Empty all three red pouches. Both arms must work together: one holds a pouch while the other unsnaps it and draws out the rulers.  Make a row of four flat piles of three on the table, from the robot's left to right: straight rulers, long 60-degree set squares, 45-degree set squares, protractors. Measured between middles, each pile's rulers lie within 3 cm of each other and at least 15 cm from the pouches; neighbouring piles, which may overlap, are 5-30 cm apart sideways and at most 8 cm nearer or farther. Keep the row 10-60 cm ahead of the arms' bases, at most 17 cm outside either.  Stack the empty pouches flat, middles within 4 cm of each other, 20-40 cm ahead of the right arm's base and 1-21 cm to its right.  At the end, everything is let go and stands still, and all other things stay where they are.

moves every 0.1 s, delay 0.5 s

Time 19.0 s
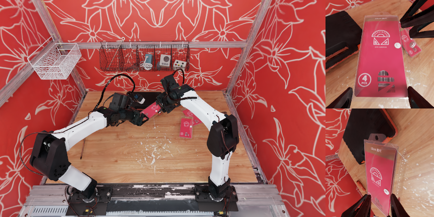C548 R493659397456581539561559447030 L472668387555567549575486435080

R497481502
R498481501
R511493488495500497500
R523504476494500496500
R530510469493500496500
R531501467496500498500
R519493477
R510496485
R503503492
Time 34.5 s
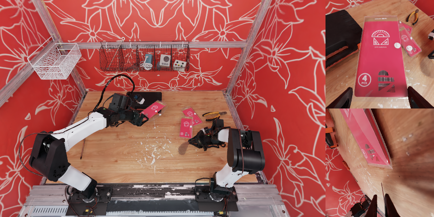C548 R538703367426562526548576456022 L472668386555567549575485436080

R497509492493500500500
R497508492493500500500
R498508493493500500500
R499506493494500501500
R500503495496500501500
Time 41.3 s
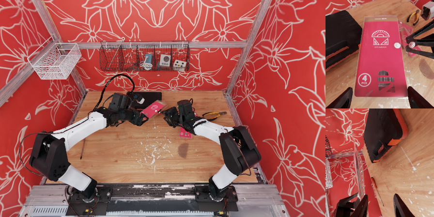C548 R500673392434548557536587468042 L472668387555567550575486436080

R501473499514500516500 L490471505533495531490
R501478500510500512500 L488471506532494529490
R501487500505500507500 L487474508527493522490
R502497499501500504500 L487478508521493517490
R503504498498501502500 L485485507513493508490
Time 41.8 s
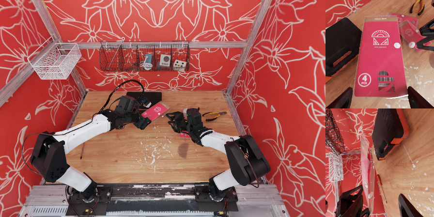C548 R506672386428532562524595479053 L476668384543569558571513431080

R503508498497501501500 L486490505506494501490
R503508498497501501500 L487499505493495488490
R502505499 L487505505483495478490
R501503500 L487511504473495467490
L492513501468497461490
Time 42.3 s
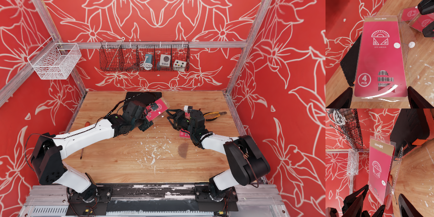C548 R505663386425515565513599493053 L477662384525560576560552439080

L500511497469499462490
R500502500 L505511494472501466490
R497503503 L509509492480502476490
R495503506 L509506491487502485490
R486504514 L506503493493501492490
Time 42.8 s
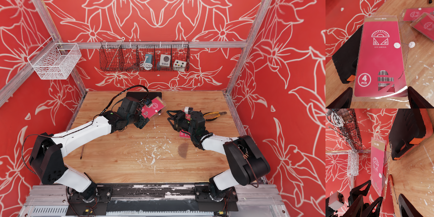C548 R506665386425515565511599490053 L472665388532565569571531437080

R478500521 L503503495496500496490
R475494523 L500504498497498498490
R477490521504500501500 L498504499498498499490
R486488514504501501500 L498504499
R492488509504501501500 L498504499
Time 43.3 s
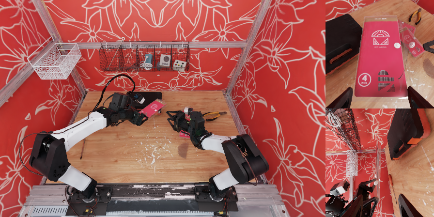C548 R506667386425517564512599488053 L472667388554567551575490435080

R495489505503501501500 L498502500
R496490504503501501500
R496490504 L499498502
R496490504 L499498502
R496492503 L499498501
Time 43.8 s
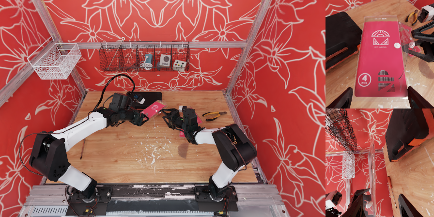C548 R499670393425518564513598487053 L472668387556567549575486435080

R498495502
hold
hold
hold
R501508499
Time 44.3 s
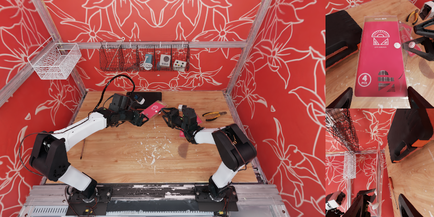C548 R498668393425516564512599489053 L472668387555567549575486435080

R502515497
R505525494
R509534490
R510527489
R510514490
R513494486499500498495
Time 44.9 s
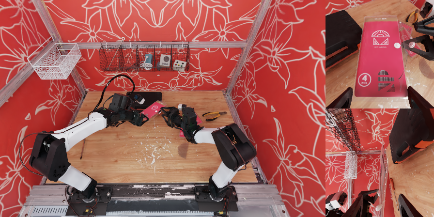C548 R498667394425515565512599490053 L472668387555567549575486435080

R518486481496500496495
R511474478489500488494
R500469477483499481494
R487479484481499480494
R480497485480499481494
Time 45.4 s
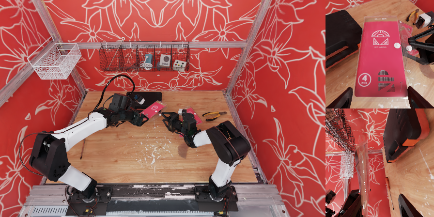C548 R499676392426516565512599489053 L472668387555567549575486436080

R485529491481501483494
R490541498484502486494
R497536502489502490494
R500523502493502493494
R502508500497501497494
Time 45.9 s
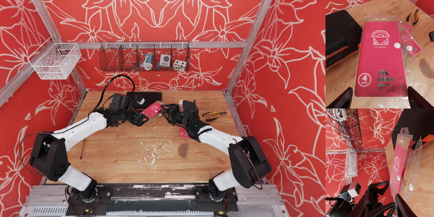C548 R497654388426523563519597487042 L472668387555567549575486436080

R501501499499501498494
R501502498499500498494
R501502498499500498494
R502503498499500499494
R502503498499500498494
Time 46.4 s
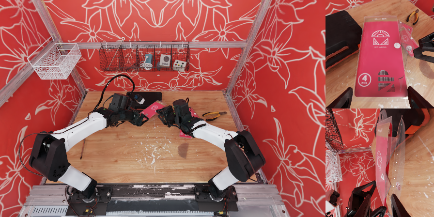C548 R492663388431541559531591472031 L472668387555567550575486436080

R502503498499500499494
R502502498499500499495
hold
hold
hold
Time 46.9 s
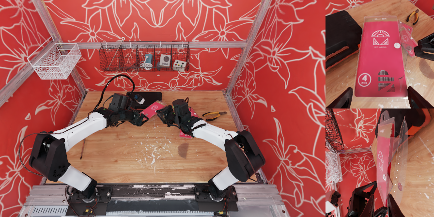C548 R492662388431541560531591472019 L472668387555567550575486436080

hold
hold
hold
hold
hold
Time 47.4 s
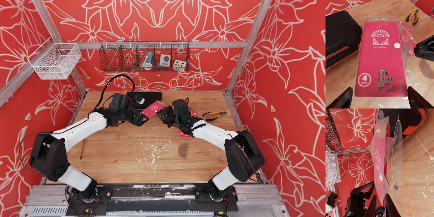C548 R492664387432543559532590471014 L472668387555567550575486436080

hold
R500499500
R500500500
R501504500
R501508500
R501511499
R501512499
R500509501
R498506503
R495505506
R492507508
R491508509
R490507510
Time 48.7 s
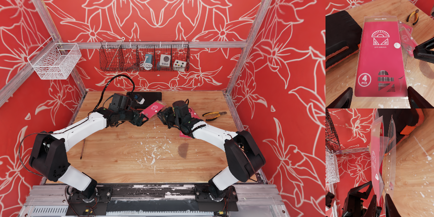C548 R493665387432543559532590471014 L472668387555567550575486436080

R492503508502500502500
R494502506503500503500
R495502505506500506495
R496506503507500509495
R497510501509500512500
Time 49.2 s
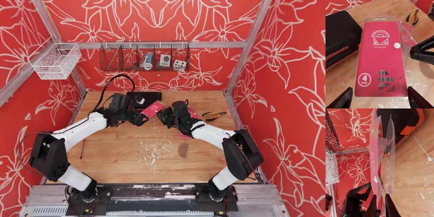C548 R492666388432543559532590471014 L472668387555567550575486436080

R497507502510500514500
R497506503510500514500
R497500503509500514500
R497500502506499510500
R498501501503499507500
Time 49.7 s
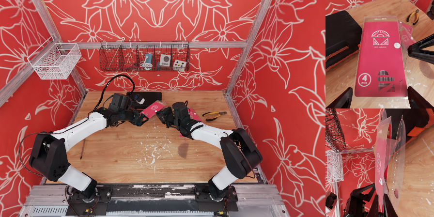C548 R491665389430535562527594478009 L472668387555567550575486436080

R498502501501499505500
R498504500500499504500
R498506500499499503500
R498506500499498502500 L500502499
R498506499 L500502498
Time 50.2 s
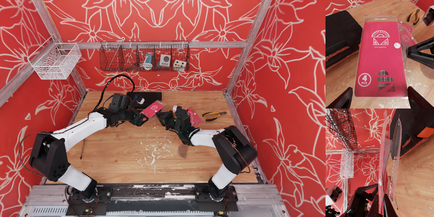C548 R490666389427519566515598489009 L472668387555567550576486436080

R499506499 L500502499
R500505500 L500502499
R501505500
R501505500
R501504501
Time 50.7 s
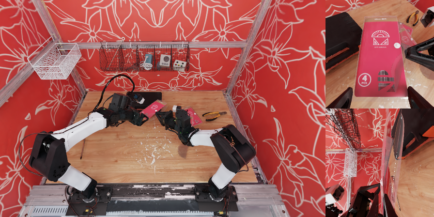C548 R490666389426515565512599491009 L472668387555566551575486436080

R501504501
R501503501
R501503501
R501503501
R501503500
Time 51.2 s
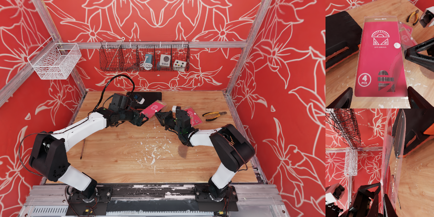C548 R489666389425514564511599491009 L472668387555567550575486436080

R501503500
R501503500
R501503500
R500503500
R500503500
R500502500
R500502500
R500502500
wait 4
R500501500500500500495
R500501500500500500495
hold
R500497500
R500497500
R500497500
R500497500
R500497500
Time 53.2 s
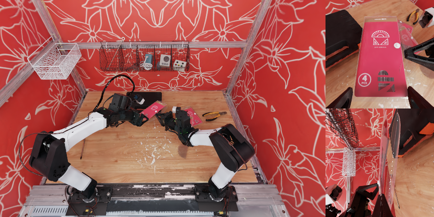C548 R490668389425516564512599489001 L472668387555567550575486436080

R500498500
R500498500
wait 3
R502499497
R504498496
R507498494
R509498492
R514498495
R517498499 L498500501
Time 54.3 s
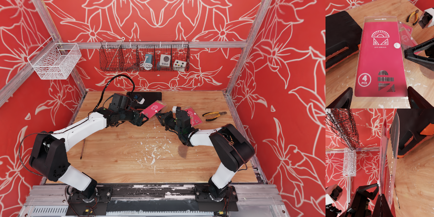C548 R490667389425516564512599490001 L472668387555567550575486435080

R522497501 L497500502
R527497502 L496501502
R534495494 L496501502
R537493486 L496501502
R533490476 L497501501
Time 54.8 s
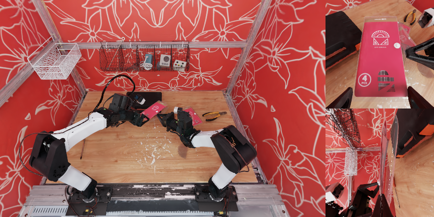C548 R492667388425514564511599491001 L473668386557566548574485434080

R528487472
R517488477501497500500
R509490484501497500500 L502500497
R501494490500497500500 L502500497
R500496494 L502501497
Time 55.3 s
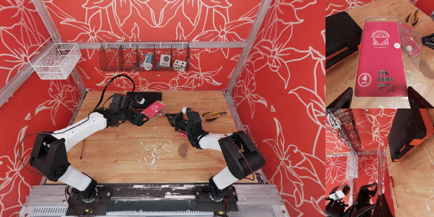C548 R505667387427515567511599489001 L472668387555567550575486436080

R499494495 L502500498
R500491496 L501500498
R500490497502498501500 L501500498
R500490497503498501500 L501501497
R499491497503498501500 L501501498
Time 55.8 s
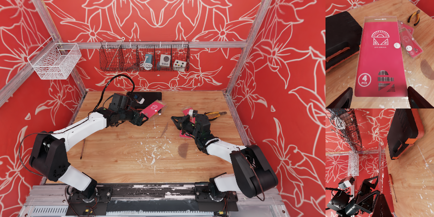C548 R512665381427516566511599488000 L471668387554567551576487436080

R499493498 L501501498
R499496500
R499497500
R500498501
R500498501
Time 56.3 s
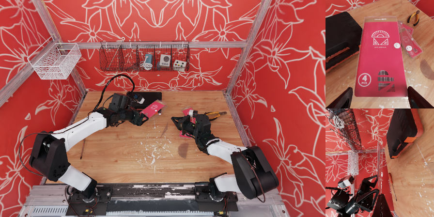C548 R512665381426516565511599488000 L472668387555567551576486436080

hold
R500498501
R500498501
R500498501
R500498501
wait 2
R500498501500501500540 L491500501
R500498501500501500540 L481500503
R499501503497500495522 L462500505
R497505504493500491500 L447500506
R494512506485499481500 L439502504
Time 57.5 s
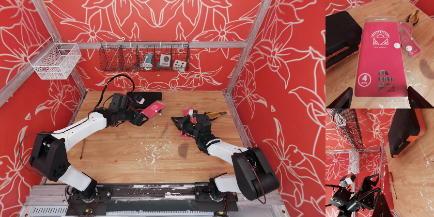C548 R511664380425516564511599489000 L472668387555567550575486436080

R493523505478498472500 L438507500500504501490
R492535503471497465500 L450510496499506501490
R494551500465498460500 L461510493498507500490
R498566496460499456500 L481508490498508500490
R502568491459499455500 L494507491498508499490
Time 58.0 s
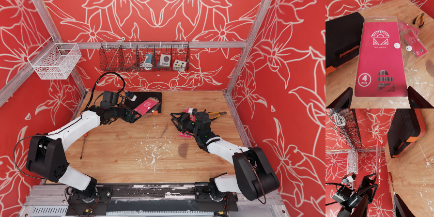C548 R511662382425519564515598488039 L458666391554566553578486439080

R506562488460498454500 L503505493499506499490
R509556485461498454500 L504505495499505499490
R511552483461498454500 L504505496499503500490
R513549480461498454500 L502505497499503500490
R517544476465499458500 L502505497
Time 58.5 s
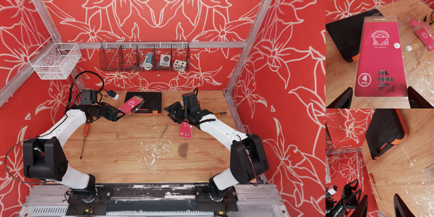C548 R504663390438559552549581467039 L438666393553566554579486440080

R521537472468499463500 L501505497
R525527468475500472500 L502505497
R525517471482500480500 L501505498
R523512473487500485500 L500505499
R517510479490500489500 L500505499
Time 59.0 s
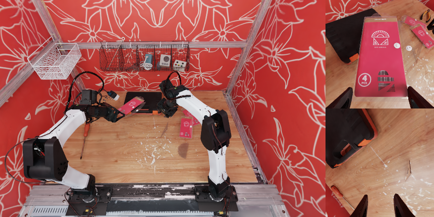C548 R497675396473594522578535448039 L439666392555565552576487437080

R512509484492500491500 L500504499
R510509486493500492500 L500503499
R508508488494500493500
R505508491495500495500
R503507495497500497500
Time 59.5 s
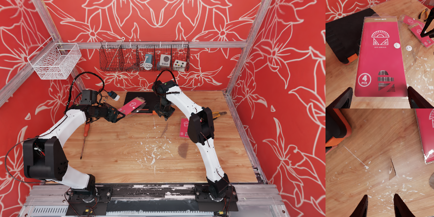C548 R499681393493600505583509445039 L439667392556565551575486435080

R501504498
hold
hold
hold
R501506499
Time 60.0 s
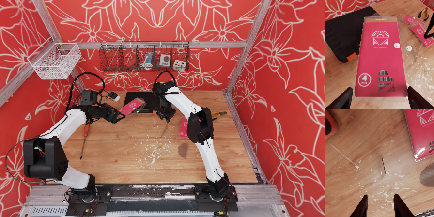C548 R502682390499600500583500445039 L439668391556566550575486435080

R502512499
R502521500
R501523503503501502500
R499520506505501503500
R497514509506501504500
R495504512508501505500
R495499511508501505500
